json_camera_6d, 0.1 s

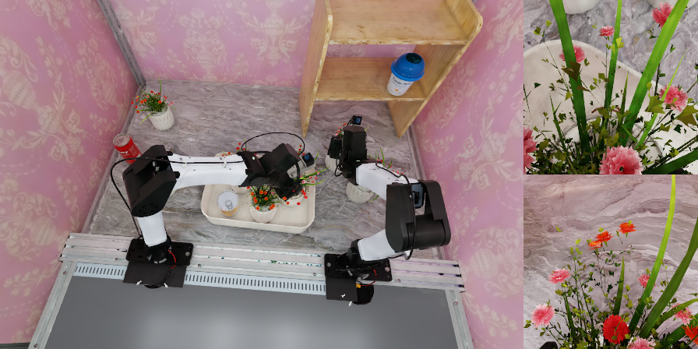R 287 -110 971, 15 -42 90, 98 19 -7, 66. L 102 27 898, 54 16 83, 44 79 -44, 66. Camera 902, 1 -49 -87
{"right": {"position": [0.287, -0.110, 0.971], "rotation": [0.138, -0.890, -0.435, 0.980, 0.188, -0.073], "gripper": 0.066}, "left": {"position": [0.102, 0.027, 0.898], "rotation": [0.720, -0.596, -0.354, 0.436, 0.786, -0.438], "gripper": 0.066}}

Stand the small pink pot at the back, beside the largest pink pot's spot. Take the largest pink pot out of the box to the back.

{"right": {"position": [0.287, -0.112, 0.974], "rotation": [0.123, -0.891, -0.437, 0.982, 0.173, -0.077], "gripper": 0.066}, "left": {"position": [0.105, 0.025, 0.899], "rotation": [0.718, -0.589, -0.370, 0.428, 0.793, -0.434], "gripper": 0.067}}
